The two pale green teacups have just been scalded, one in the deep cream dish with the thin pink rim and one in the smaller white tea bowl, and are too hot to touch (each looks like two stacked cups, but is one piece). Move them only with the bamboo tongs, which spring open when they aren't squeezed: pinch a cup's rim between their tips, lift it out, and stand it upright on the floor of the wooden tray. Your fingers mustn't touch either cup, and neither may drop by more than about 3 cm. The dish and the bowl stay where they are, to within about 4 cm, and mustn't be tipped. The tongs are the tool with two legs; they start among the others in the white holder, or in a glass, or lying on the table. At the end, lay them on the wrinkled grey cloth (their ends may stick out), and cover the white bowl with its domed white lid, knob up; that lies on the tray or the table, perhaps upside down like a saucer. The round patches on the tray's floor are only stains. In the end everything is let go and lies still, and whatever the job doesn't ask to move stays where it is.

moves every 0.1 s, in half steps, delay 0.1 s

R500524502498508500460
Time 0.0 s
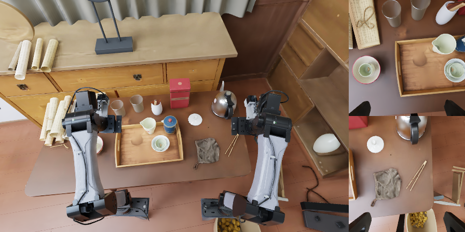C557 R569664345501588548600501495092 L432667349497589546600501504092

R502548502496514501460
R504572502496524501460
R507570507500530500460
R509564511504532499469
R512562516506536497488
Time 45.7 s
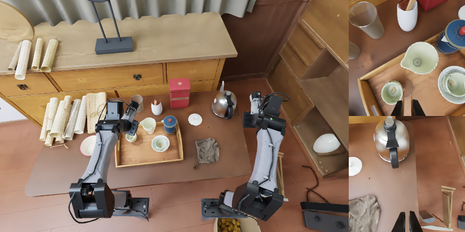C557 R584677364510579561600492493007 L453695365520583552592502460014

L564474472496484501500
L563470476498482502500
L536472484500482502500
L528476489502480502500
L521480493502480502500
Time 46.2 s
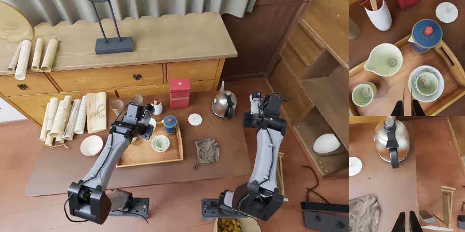C557 R584677364510579561600492493007 L469695359522585548591500459014

L531482490502484502500
L527484493504486500500
L516484498504486502500
L504492502504486502500
L497496506504486502500
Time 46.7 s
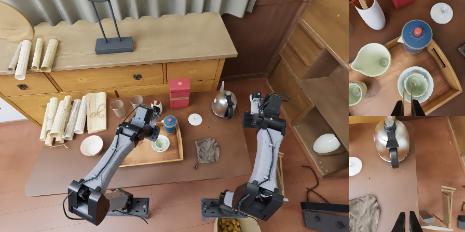C557 R584677364510579561600492493007 L476695357521586547592499461014

L493502507504488502500
L493508505504490502500
L495514505504492502500
L495512505506492503500
L497502510506492501500
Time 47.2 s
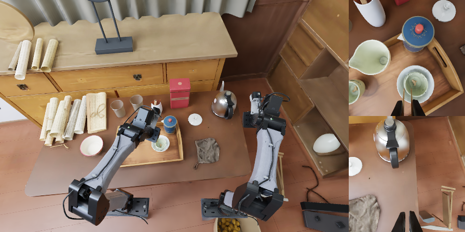C557 R584677364510579561600492493007 L476698356519586547593499463014

L497494510508492501500
L497488510508492501500
L497490508506492501500
L495490507506492503500
L495490505506492503500
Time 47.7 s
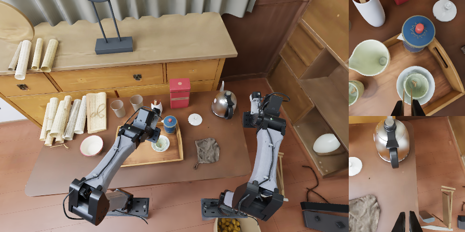C557 R584677364510579561600492493007 L476699357520586547593499463014

L495490505506492503500
L495490505506492503500
L495490505506492503500
L495490505506492503500
L495490505506494501500
L495490505506494501500
L495490505504494500500
L495492505504494500500
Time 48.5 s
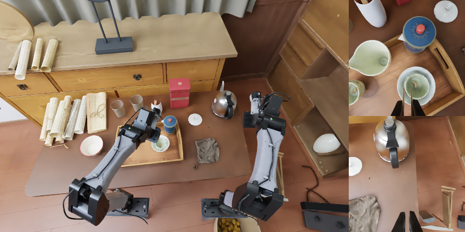C557 R584677364510579561600492493007 L476698357519586548593500464014

L495494505504494500500
L495494505504494500500
L495492505504494500500
L496494503504494500500
L496494503504494500500
L496494503504496500500
L496494503504496502500
L496492503504496502500
L496492503504496502500
L496492503504496500500
L496492503
L495498505
L493504507
L493508507
L493504507
L493498509504496500500
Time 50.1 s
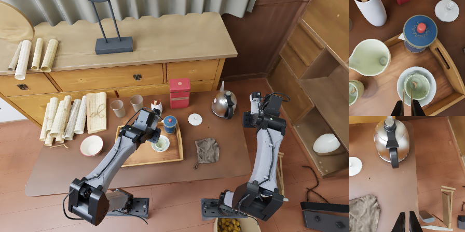C557 R584677364510579561600492493007 L476700357518586548593500464014

L493494509504496500500
L493494507
L495494507
L495494507
L493494507
L493494507
L493494507
L493494507
L493494507
L493494507
L493494507
L493494507
L493494507
L495494505
L495494505
L495494505
L495494505
L497494506
L496494503
L498494504
L498494504
L497494506
L495494505
L493496505
L491496505
L492496503
L494496503
L494496503
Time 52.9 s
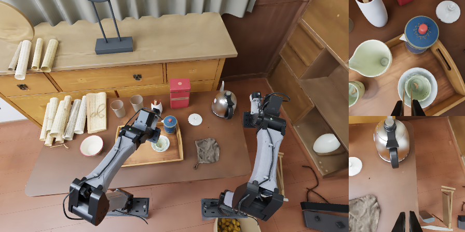C557 R584677364510579561600492493007 L475700357518585549594500465014

L494496503
L496496501
L496496501
L496496501
L496496501
L496496501
L496496501
L496498501
L496498501
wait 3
L498510502
L498518502
L498518500
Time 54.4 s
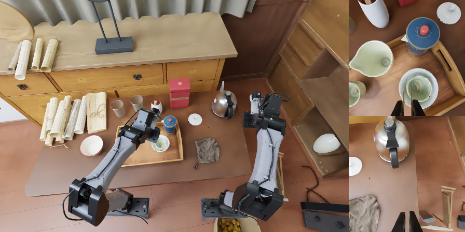C557 R584677364510579561600492493007 L475700358518585550594501466014

L500520500
L502518502
L500520502
L500520500
L500520500
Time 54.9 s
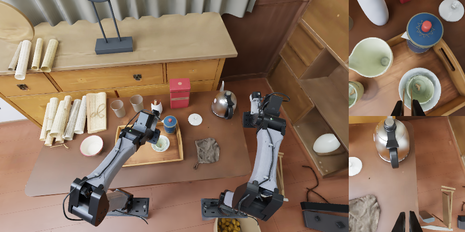C557 R584677364510579561600492493007 L475703358518585550594501466014

L502518502
L502514502
L502508502
L500506500
L500508500
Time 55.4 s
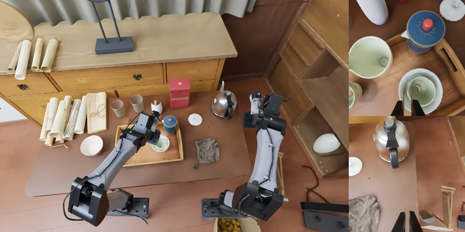C557 R584677364510579561600492493007 L475705358518584550594501466014

L500508498
L500508498
L500508498
L500508498
L500508498
L500508498
L500506498
L500504498
L500504500
L500504500
L500504500
L500504500
L500504500
L500504500
L500504500
L500504500
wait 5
L500504500500500502494
L500502498500500502494
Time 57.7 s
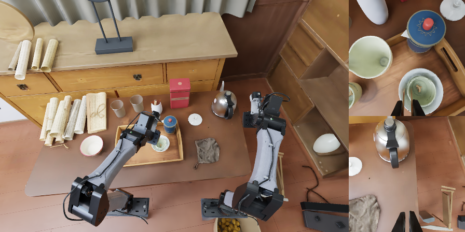C557 R584677364510579561600492493007 L475705358518585550594501466013

L500502500
hold
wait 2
L500478498
L500454498
L500420498
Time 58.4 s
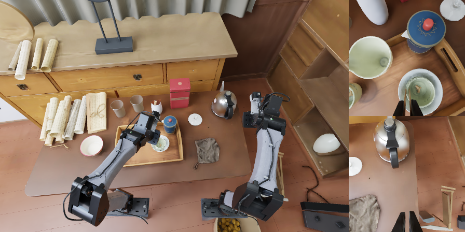C557 R584677364510579561600492493007 L475705358518584550594501466010

L500392498
L481380490500490500500
L461384477498480500500
L432402461494464501500
L411410451492452499500
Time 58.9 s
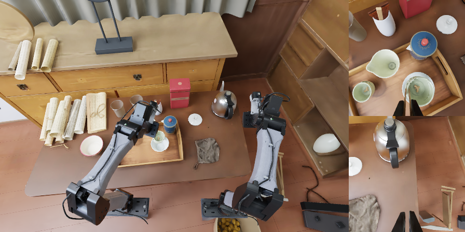C557 R584677364510579561600492493007 L473687359515583553595502470010

L406448446494448497500
L406480442498446498500
L428498449500456498500
L439528456500462498500
L446546465500464498500
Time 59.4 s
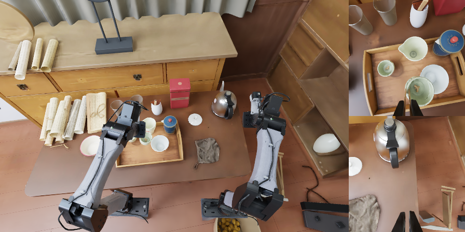C557 R584677364510579561600492493007 L458682353499585553600503497010

L447552473502466496500
L463524489511474495500
L475510503517480494500
L487506508519484494500
L489510507517486494500
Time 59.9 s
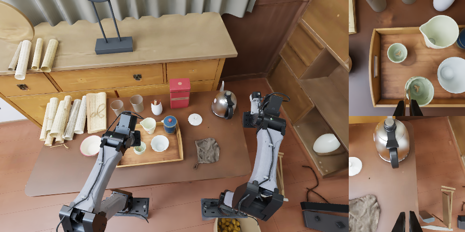C557 R584677364510579561600492493007 L450695347490588547599505511010

L491508507515488496500
L493500509515490496500
L495494509515492496500
L497492510515494496500
L497492510513494496500
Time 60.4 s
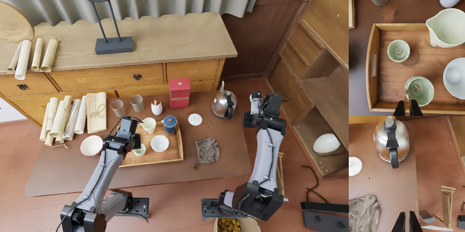C557 R584677364510579561600492493007 L449701346489587547599505514010

L497494508513494496500
L497494508513494496500
L499490508513494496500
L499482508513494496500
L499478508513494496500
